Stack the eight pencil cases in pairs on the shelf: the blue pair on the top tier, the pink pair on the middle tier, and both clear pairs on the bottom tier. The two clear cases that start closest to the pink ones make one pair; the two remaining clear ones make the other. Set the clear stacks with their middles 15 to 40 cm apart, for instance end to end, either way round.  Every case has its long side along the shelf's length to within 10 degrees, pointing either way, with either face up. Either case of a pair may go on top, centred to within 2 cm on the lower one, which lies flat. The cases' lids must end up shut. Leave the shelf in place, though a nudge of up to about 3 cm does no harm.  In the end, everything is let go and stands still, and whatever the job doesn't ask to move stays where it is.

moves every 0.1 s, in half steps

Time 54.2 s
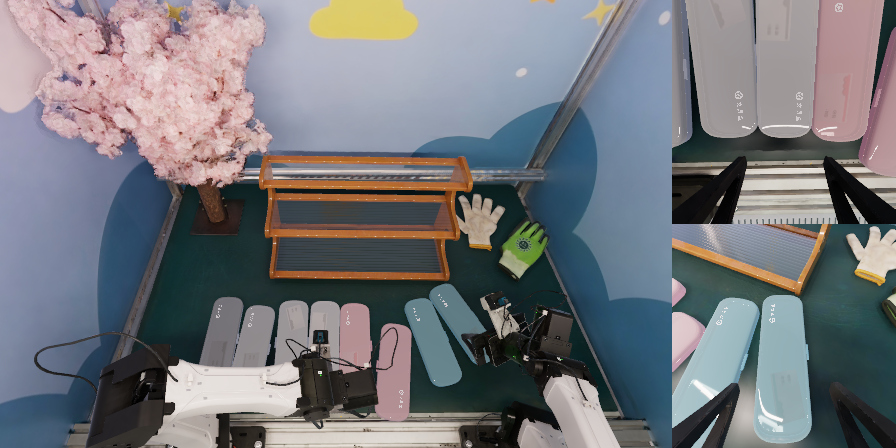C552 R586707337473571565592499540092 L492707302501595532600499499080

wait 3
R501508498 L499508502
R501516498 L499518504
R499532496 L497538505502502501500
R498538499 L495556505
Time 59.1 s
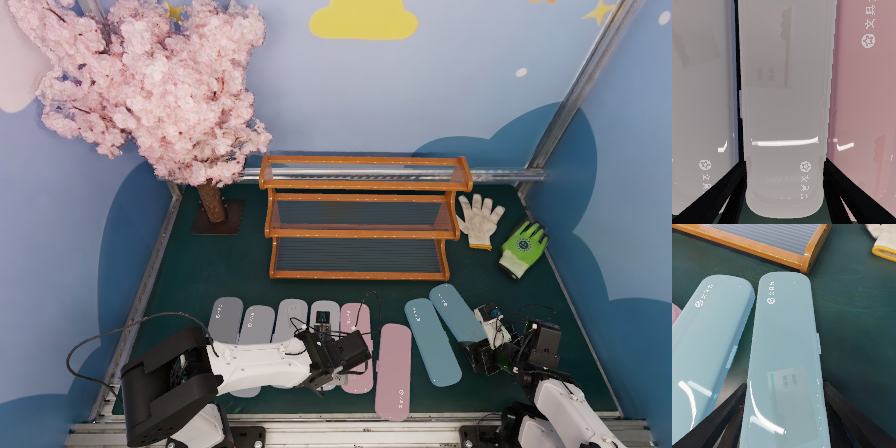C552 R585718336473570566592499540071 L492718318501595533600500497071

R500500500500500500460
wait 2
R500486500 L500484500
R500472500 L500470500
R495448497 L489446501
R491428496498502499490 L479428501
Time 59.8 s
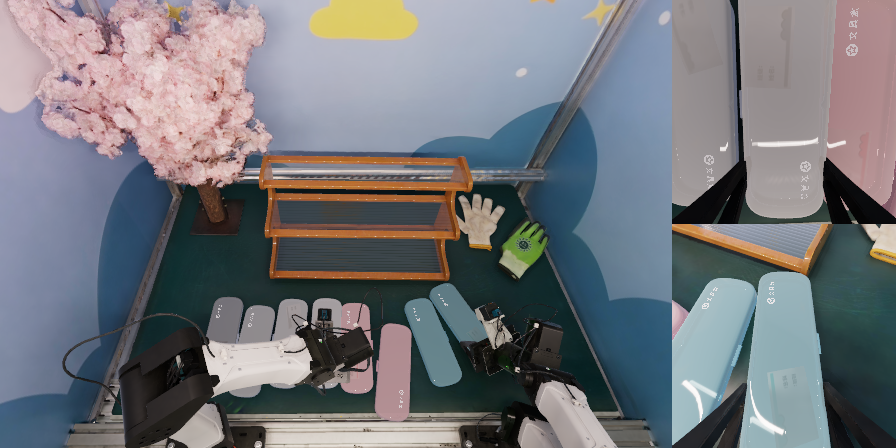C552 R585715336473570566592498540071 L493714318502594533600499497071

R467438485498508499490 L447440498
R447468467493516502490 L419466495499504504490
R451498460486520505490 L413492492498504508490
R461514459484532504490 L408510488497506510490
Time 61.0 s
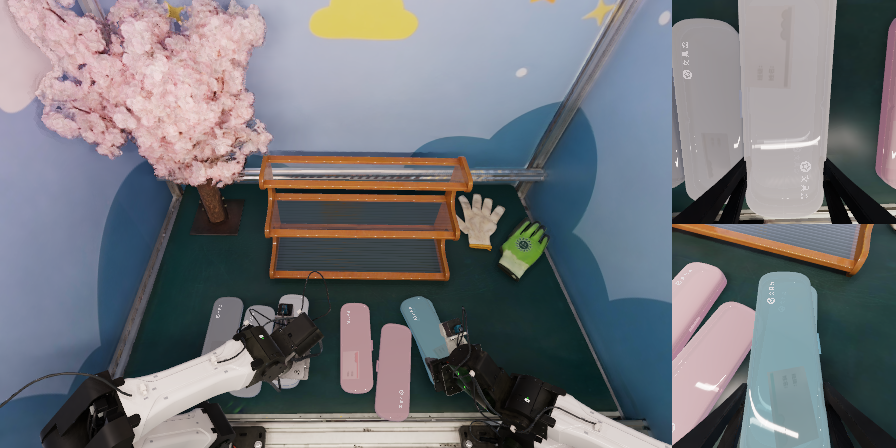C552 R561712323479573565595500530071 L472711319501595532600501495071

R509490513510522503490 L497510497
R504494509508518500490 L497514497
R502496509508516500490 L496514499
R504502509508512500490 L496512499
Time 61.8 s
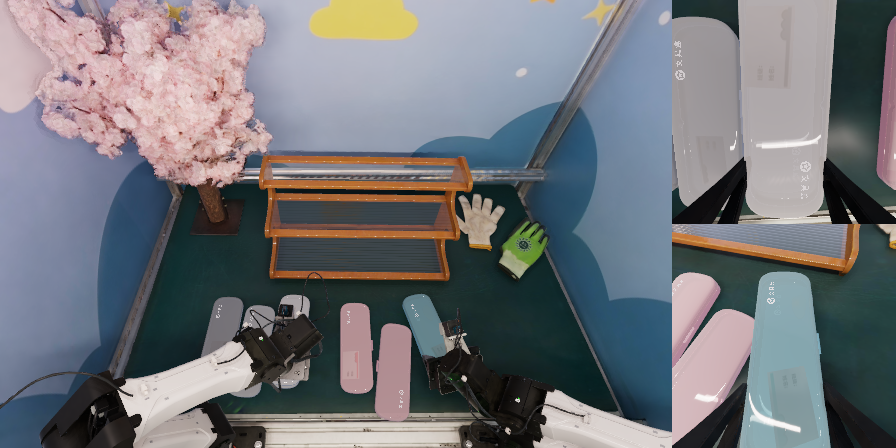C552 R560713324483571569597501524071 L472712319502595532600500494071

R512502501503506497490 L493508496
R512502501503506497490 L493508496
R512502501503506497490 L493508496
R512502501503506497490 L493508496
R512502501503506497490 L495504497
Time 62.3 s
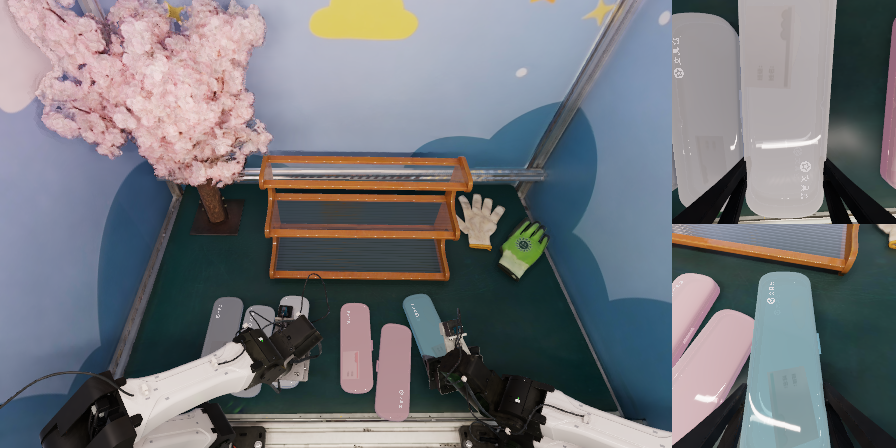C552 R560713324483570569597501523071 L472713318502595532600500494071

R512502501503506497490 L496502499
R512500501503506497490 L496502499
R512500501503504497490 L496502499
R512500501502504494490 L496502499
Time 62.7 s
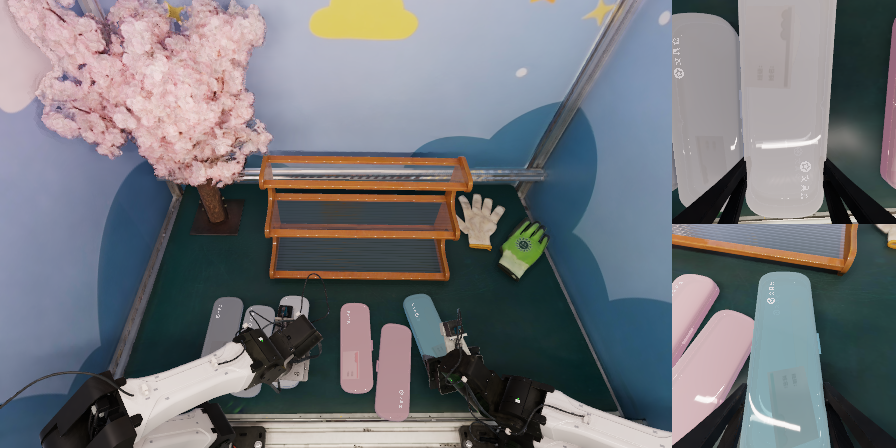C552 R560713324483570569597502523071 L472713318502595532600500494071

R510500501502504494490 L497502497
R510500501502504494490 L497502497
R510500501502504494490
R510500501502504494490
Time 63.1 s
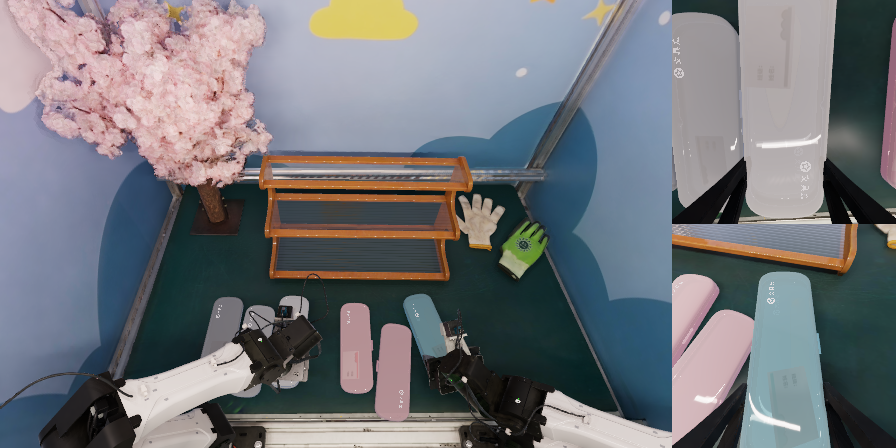C552 R560713324483570569597501523071 L472713318502595532600500494071

R510500501502504494490
R510500501502504494490
R510500501
R510500503
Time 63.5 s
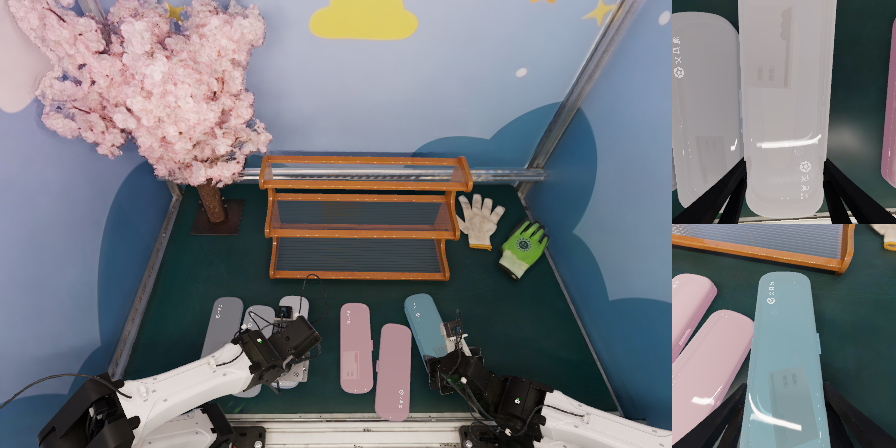C552 R561713324484570570598500522071 L471713318502595533600500494071

R508500502
R506500502
R504500499
R504500499501500498523 L498500499499500502523
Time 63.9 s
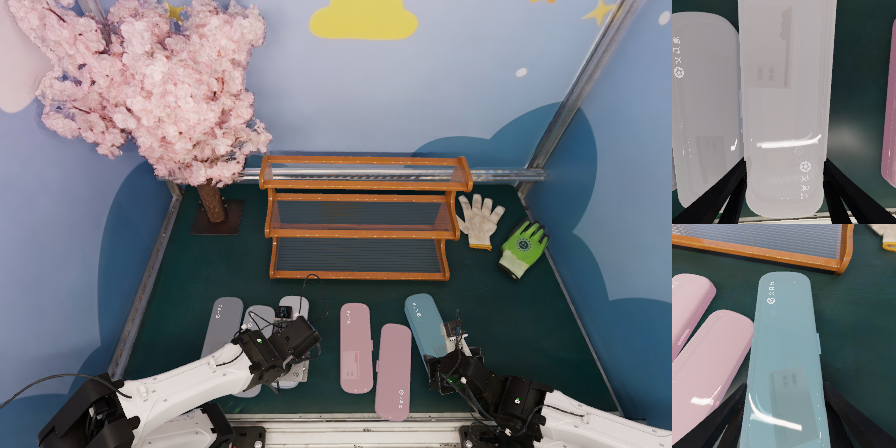C552 R561713325485570570598500522071 L471713318502595533600500494071

R506500502501502498523 L498500499499500502523
R504500501501502498520 L498500499499500502521
R501498502
R501496502
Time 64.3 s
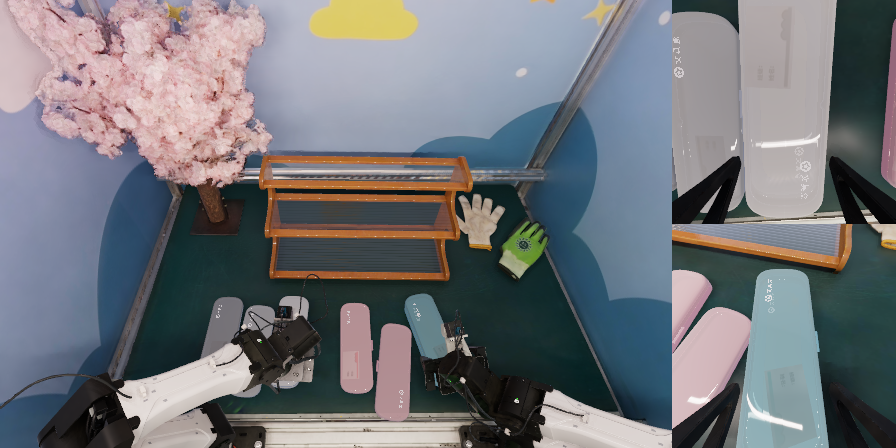C552 R562714324486571569598499521092 L471713318502595533600500494092

R499494502
R499494502
R499494504
R497504503 L501500488508500500500
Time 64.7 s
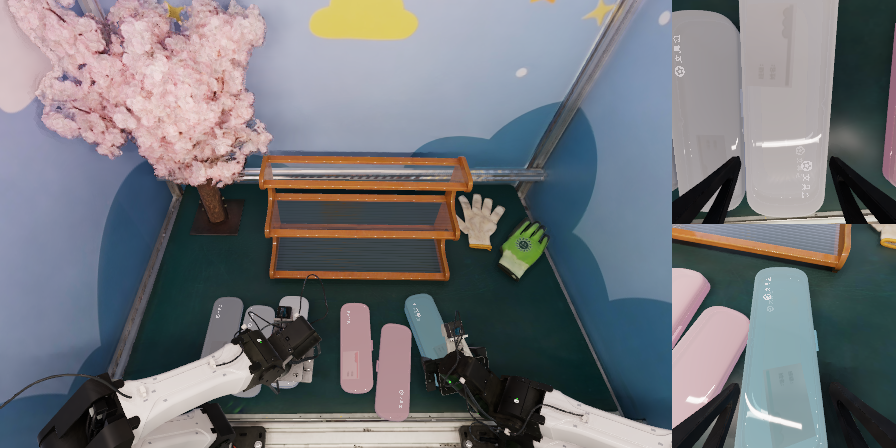C552 R562714324486571569598498521092 L471713318502595532600500494092

R496516501505500503500 L504498476515500500500
R496526501505500503500 L506500454523498498500
R493526502507500506500 L504500447532494496500
R489508510508500508500 L499516458528490495500
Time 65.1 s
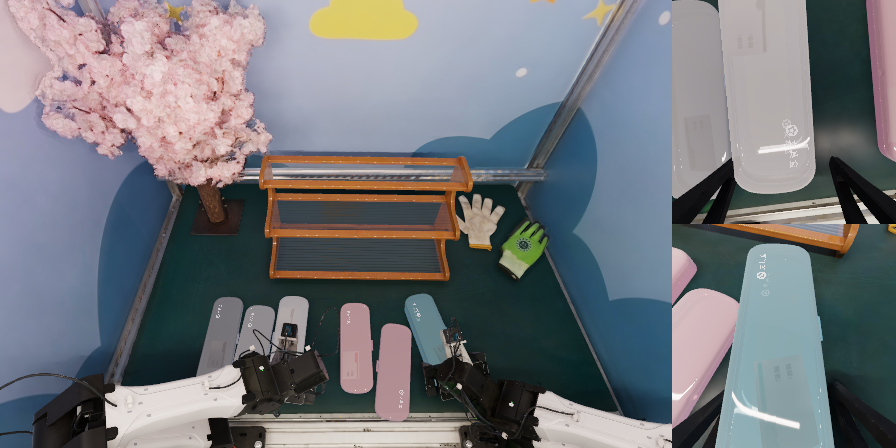C552 R563719323488571569598497521092 L474714309505591542599501486092

R485494510508500510500 L491528479520484495500
R490494508505500505500 L491526510516478496500
R492494506505500505500 L503516528516482494500
R492494506505500505500 L512504542523486492500
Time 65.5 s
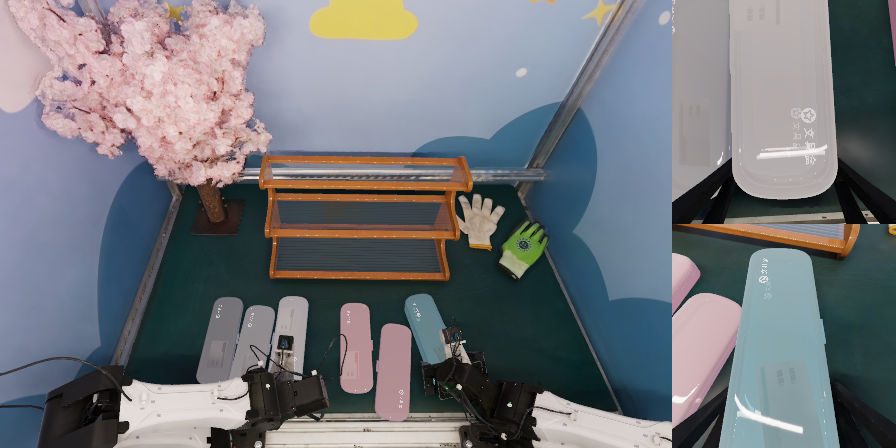C552 R563719323487571570598498521092 L472718308501588548600503493092

R492494506 L514498549527490491500
R493494504 L510496542523492492500
R493494504 L510494540524496494500
R495494505 L509492537526498496500
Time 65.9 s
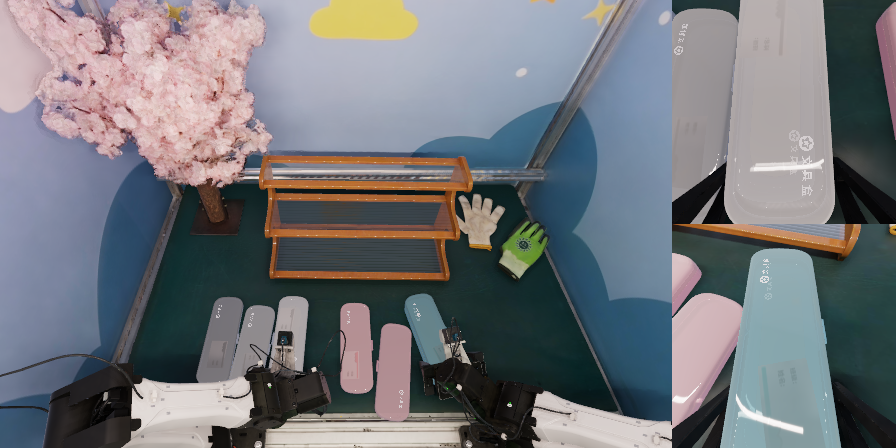C552 R562719323486570570598498521092 L473719313501583556600500497092

R495494505 L507494537525498498500
R495494505 L505494535523498498500
R494494507 L506492531521498497500
R494494507 L505492528519498497500
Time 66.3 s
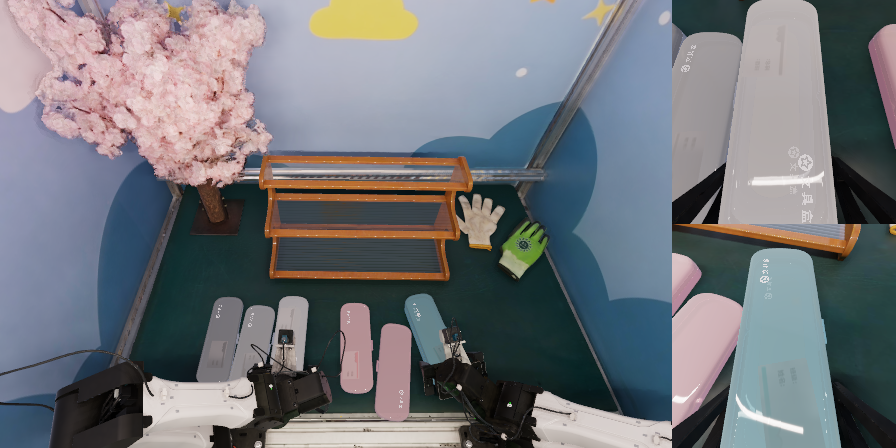C552 R562719323486570570598498521092 L474719317501577564600501498092

R494494507 L505492528519498497500
R495494505 L503494528519498497500
R495494505 L503494521517500498500
R495494505 L504494516513500499500
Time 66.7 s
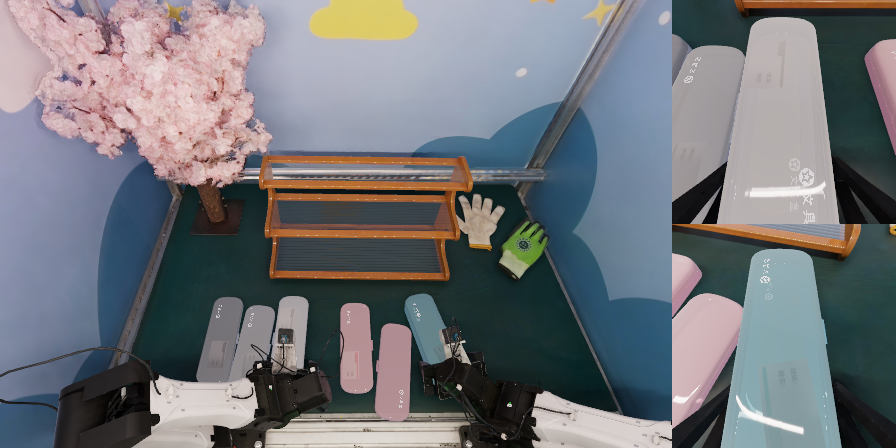C552 R562719323486570570598498521092 L474718320501573568600500498092

R495494505 L503494511509500498500
R495494505 L504496509
R495494505 L502496507
R497494505 L500496506
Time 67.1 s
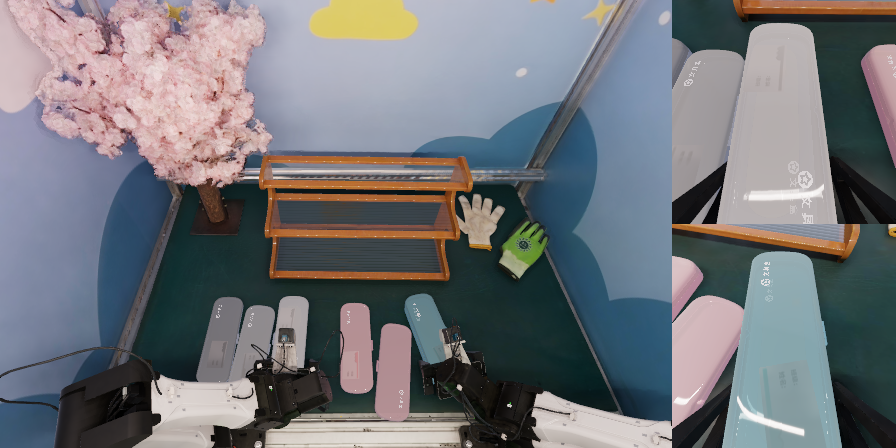C552 R562719324486570570598499521092 L474718320502572569600500498092

R497496503 L500496506
R498496501 L500498506
L500498506
L500498506
L498498506
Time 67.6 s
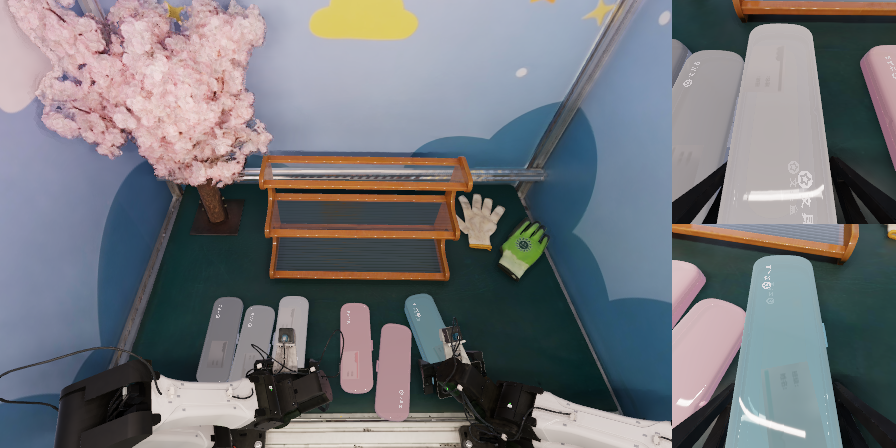C552 R562719324485569571598499521092 L474718320502572570600499498092

L498498506
L499498504
L499498504
L499498504
L499498504
L499498504
L499498504
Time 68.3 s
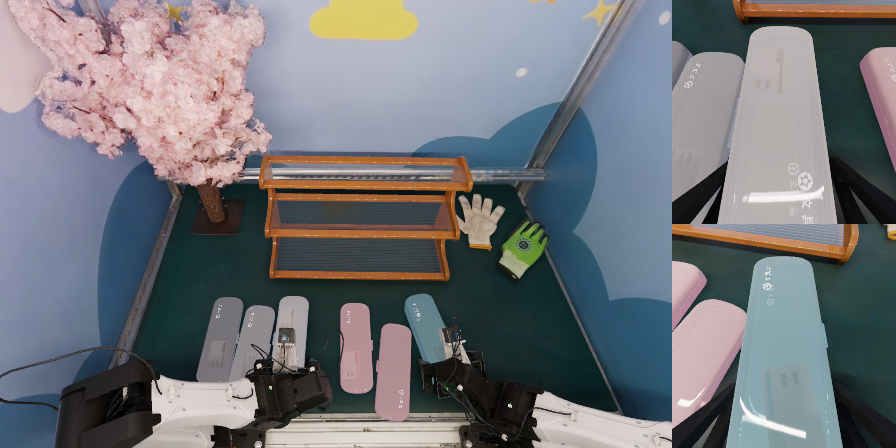C552 R562718324485569571598500521092 L474718321502571570600499498092

hold
hold
hold
hold
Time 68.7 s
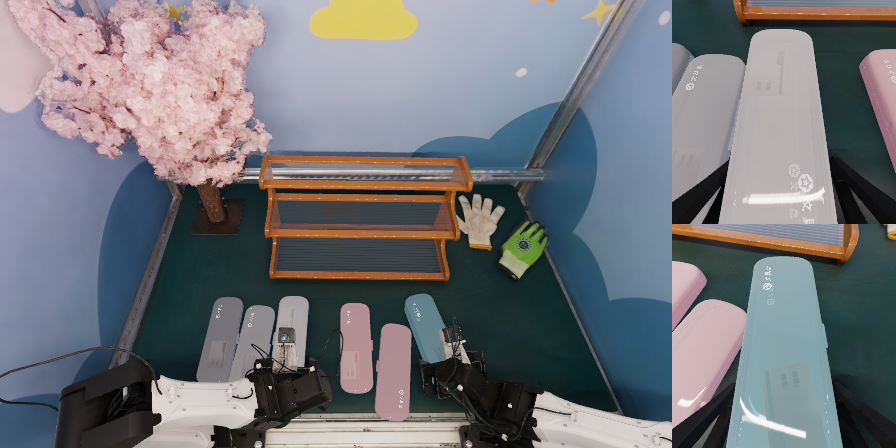C552 R562718324485569571598500521092 L474718321502571571600499498092

R500500500500500500460 L500500500500500500460
R500500500500500500460 L500500500500500500460
R502500501500500500460 L500500500500500500460
R500500500500500500460 L501500498500500500460
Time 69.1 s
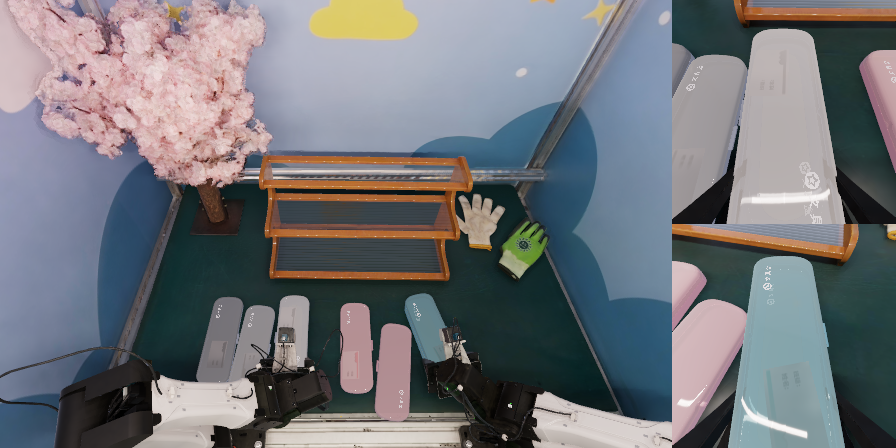C552 R562718324485569571598500521071 L474718321502570571600500498071

R500500500500500500460 L501500498500500500460
R500502500498500499460 L500500500500500500460
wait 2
R500484500 L501486498
R500468500 L501470498
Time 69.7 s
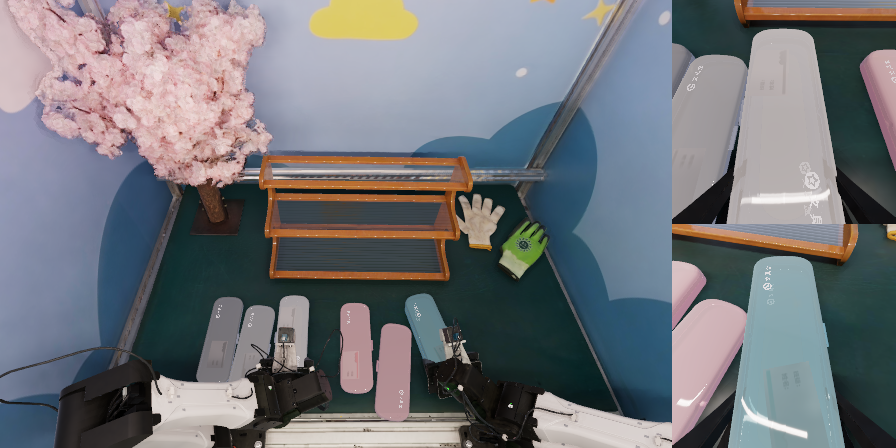C552 R562718324486569571598499521071 L474718321501571571600500498071

R496434509501494498490 L510450501500506500490
R491408520502486499490 L526432505500512500490
R484398531505478497490 L541442509502522501490
R481408532504468493490 L545464508501528504490
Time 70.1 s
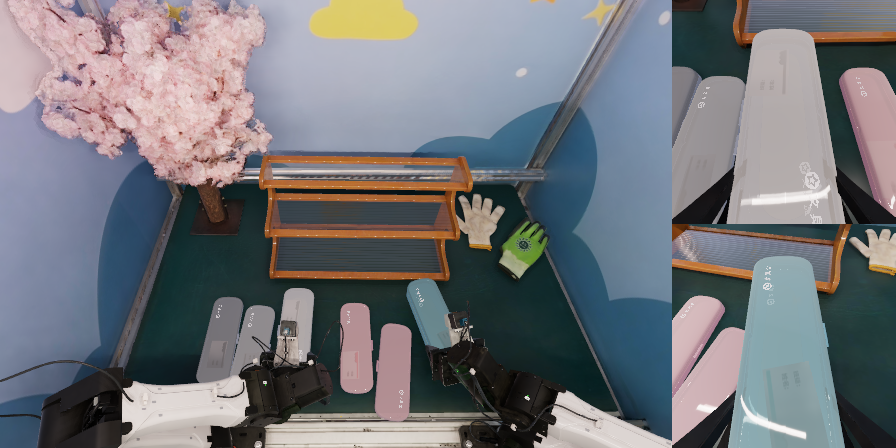C552 R561704328483566573597501523071 L476710322505569572600500493071

R475420531503460488490 L548484505498534506490
R476444521501464490490 L547486504500528500490
R468436520504460493490 L558482509501530496490
R465426522505458495490 L563480511502532494490
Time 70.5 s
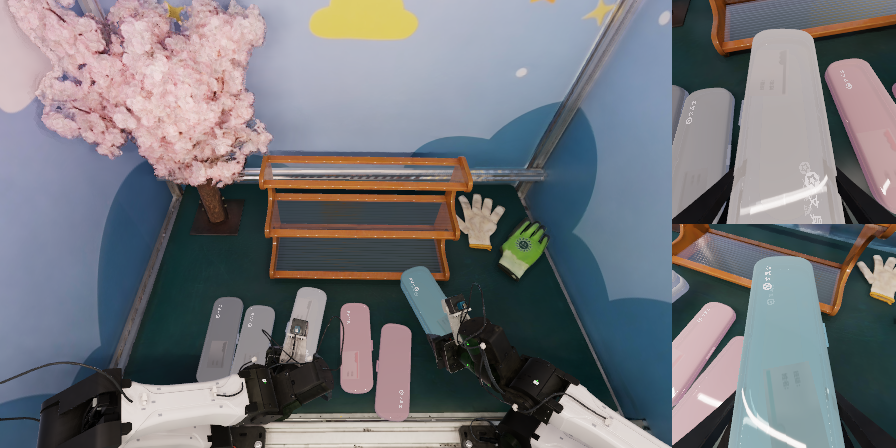C552 R560696332477568570594495535071 L480709323511570571598505480071

R463408530507456498490 L571480515502536494490
R465418524508462500490 L563480511502530492490
R463420521508460500490 L569476514503532490490
R464422519508458500490 L574472518503534490490
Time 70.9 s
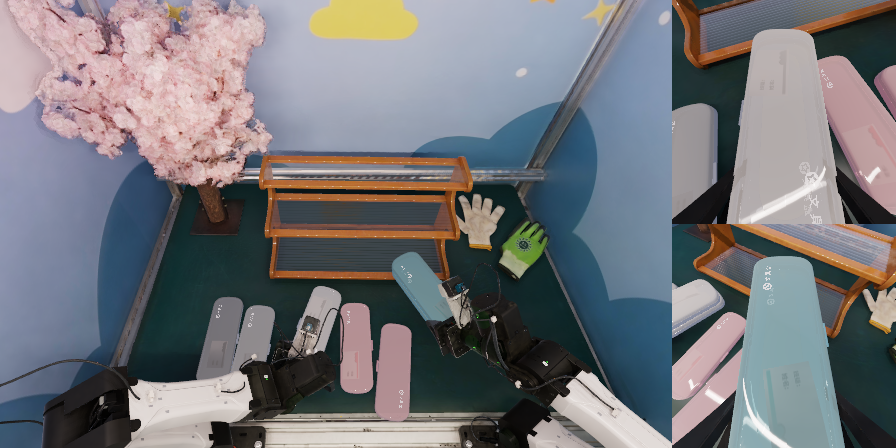C552 R557685336469567567588493548071 L485710325518570569594508467071

R466406528508456500490 L579468521503538490490
R467418522510462503490 L574466518503532488490
R463418521510460503490 L580460519504534485490
R464422519508458500490 L583460522506536485490
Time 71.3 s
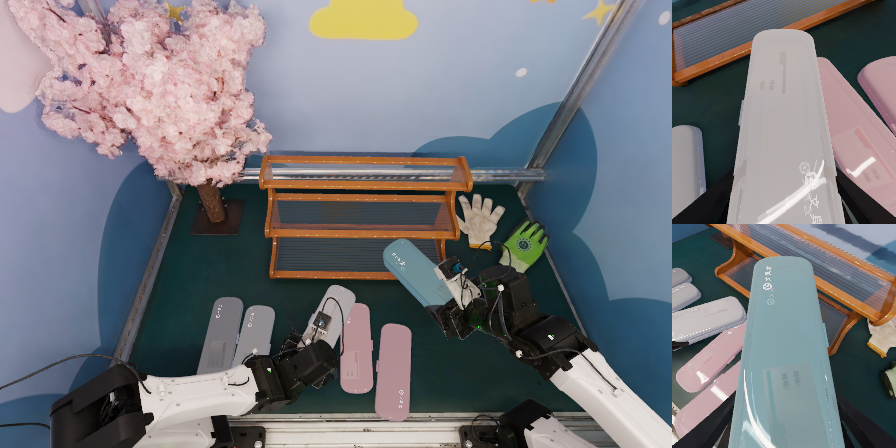C552 R555675341461568563580491559071 L490710327525571565589510455071

R466404528510456501490 L588460527506540485490
R469418523512464503490 L581458521506534485490
R467422522512462503490 L583454524507536483490
R467426524510460503490 L586452525507538483490
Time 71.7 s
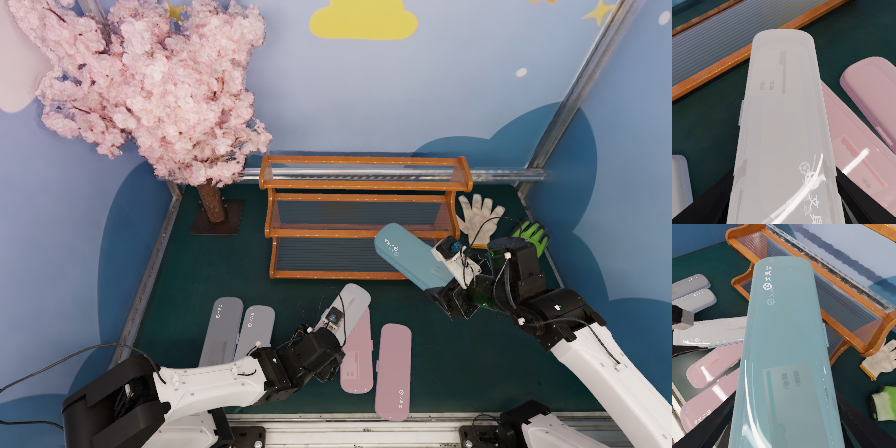C552 R552664346454567558571488570071 L496709330533572561582511444071

R467414539510458503490 L589454532507540483490
R471426530510464503490 L580456525507536483490
R470430527510462503490 L582454526507538483490
R470432529508460502490 L585452529508540484490
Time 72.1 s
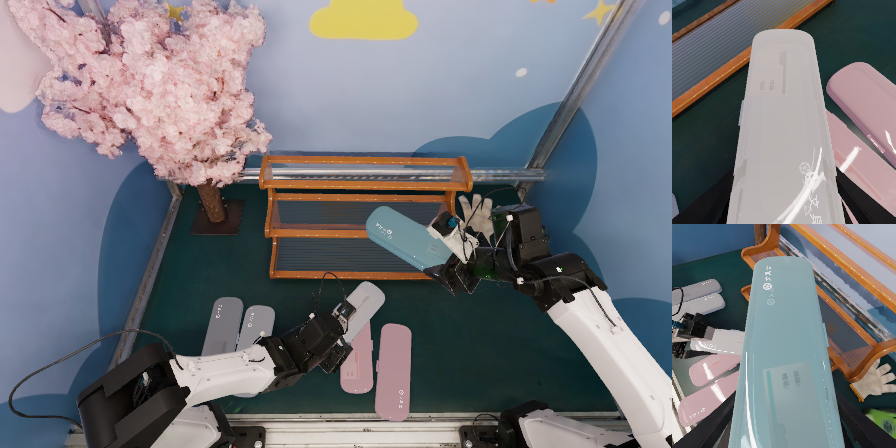C552 R549655354447566553560485578071 L502709334540573556573511433071

R469424546508460502490 L592452537508542484490
R475438533509466504490 L582452528509536482490
R475446533507466504490 L580454527509536482490
R474446535505464505490 L583454532509540482490
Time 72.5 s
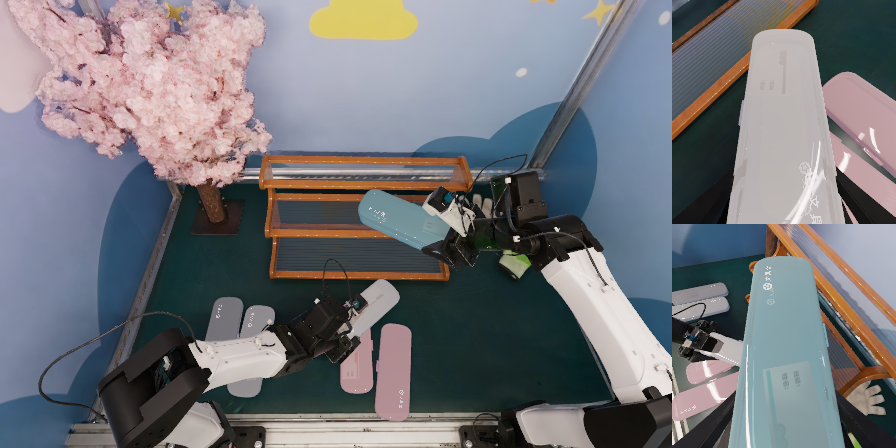C552 R547647362442566548550482585071 L508709339547573550563512424071

R471436554507462506490 L589454540508542484490
R477452539505468505490 L578452533509536482490
R479462525503470505490 L585454537509542482490
R480464520501472504490 L592458543508548484490
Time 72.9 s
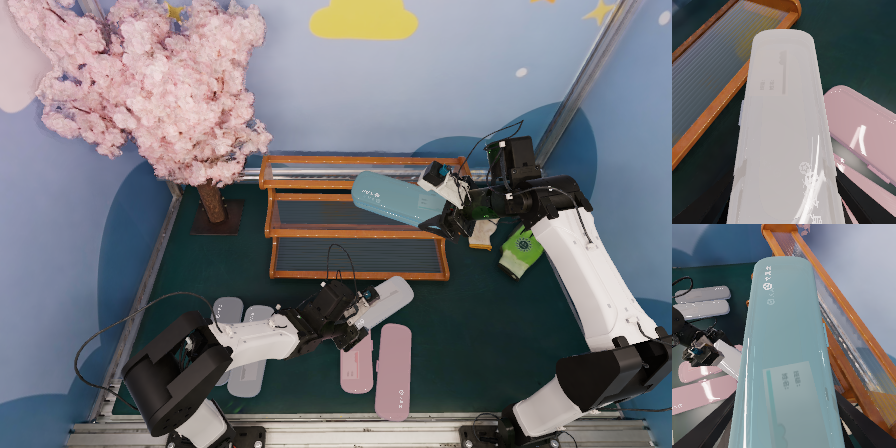C552 R544640372438566543540479589071 L515708345553573543552512415071

R483464518502476507490 L586460543508544484490
R488478507500480508490 L580464536508544486490
R490492489498486508490 L570468525506542487490
R491490485498488508490 L568472526504540486490
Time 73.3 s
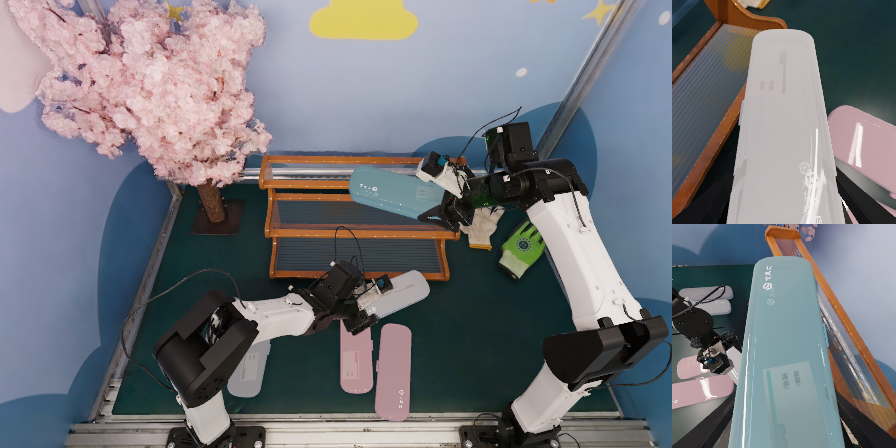C552 R544639374436566540535479591071 L523707352560572536538514409071

R490486489500490508490 L560474522503536488490
R490484491501490511490 L552474514503532488490
R489482493501490511490 L549474509501528488490
R489482493503490511490 L544472505501526488490
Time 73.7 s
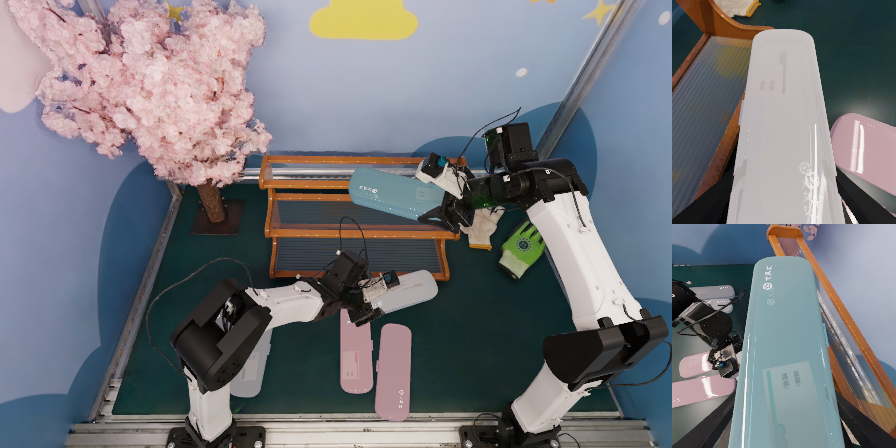C552 R544639374436566539534480592071 L528708356563572530528515405071

R491482494502492509490 L542474507501522488490
R491482496502492509490 L541474509502520486490
R491482496502492509490 L541474511502520486490
R491482496504492509490 L539474510500520485490
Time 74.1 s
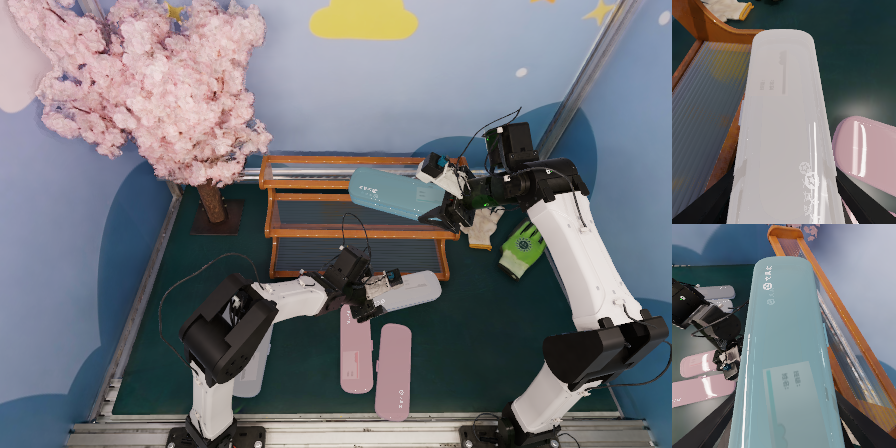C552 R544639374436566539534480592071 L530709358564572527523515404071

R491484496502492509490 L536472505500516485490
R491484496502492509490 L533470500500514485490
R491486496502492509490 L530470496499512487490
R490484497502492509490 L530470497500512485490
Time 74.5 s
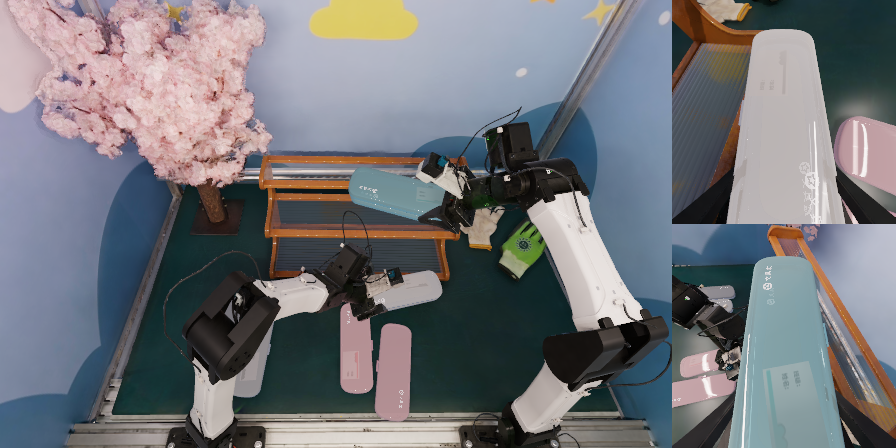C552 R544639374436566539534480592071 L530709358564572525521515403071

R490484497502492509490 L532468498500512485490
R491484496502492509490 L532470498500512485490
R490486497502492509490 L531468500502510486490
R490486497502492509490 L529470499502510486490
R490486497502492509490 L529470499500510485490
R490486497502492509490 L529470499500510485490
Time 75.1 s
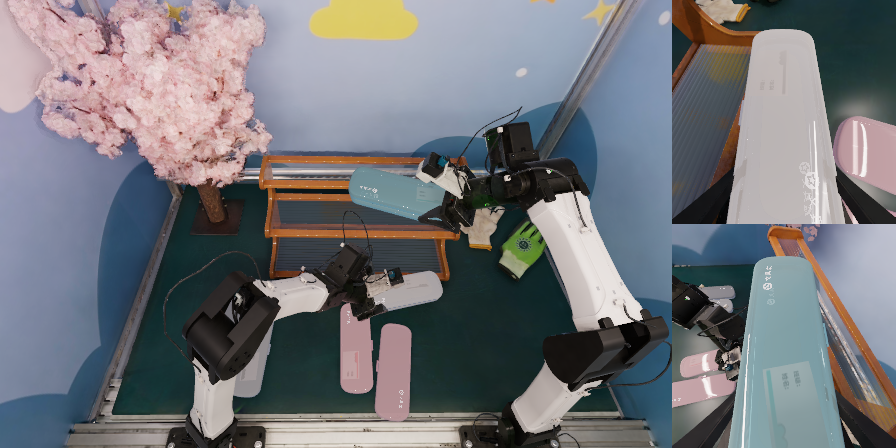C552 R543638373436566539534480592071 L530709358565572525521515403071

R490486497502492509490 L529470499500510485490
R490486497502492509490 L529470499500510485490
R494490498502494507490 L529470499500510485490
R496496499 L527474499501508488490
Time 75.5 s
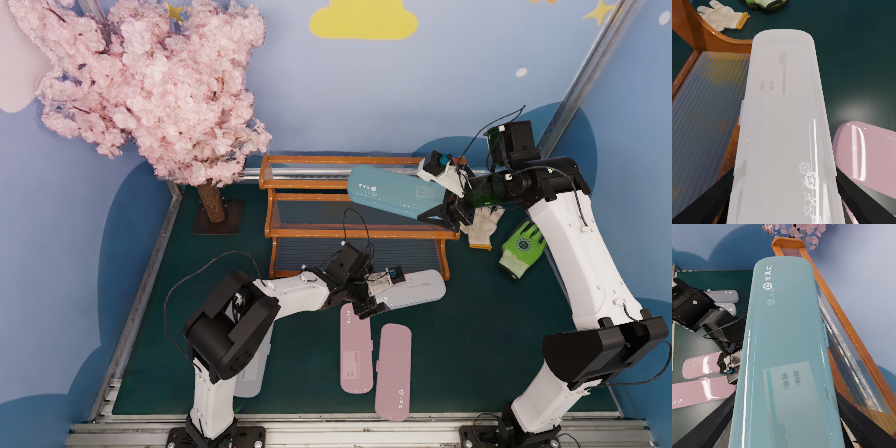C552 R543637373433564537532480593071 L532707358567570524519514403071

L519482499501506490490
L511490499500504494490
L509494498
L508494500
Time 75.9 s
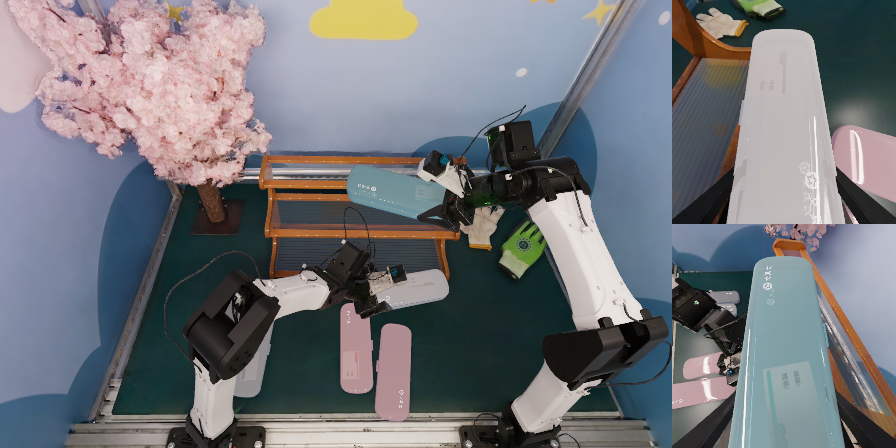C552 R542637373432564537532480593071 L533706358569569522518513403071

L508494502
L508494502
L508492502
L508492502
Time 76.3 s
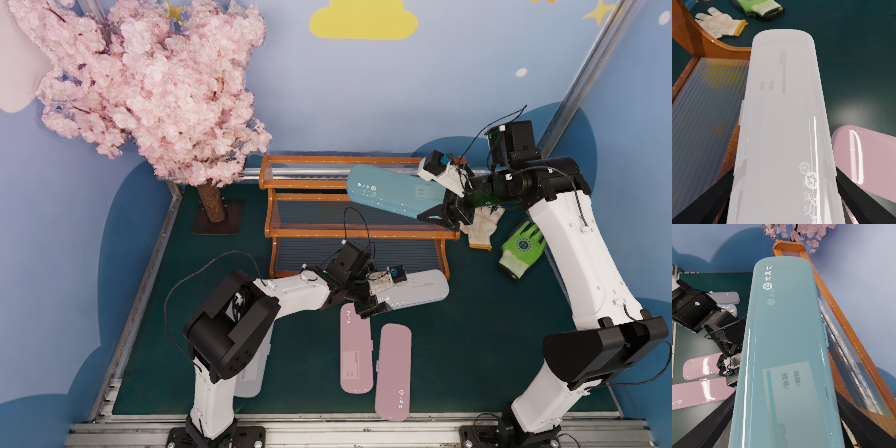C552 R542636373432563537532480593071 L533706358569569522518513402071

L508492502
L508492502
L508492502
L508492502
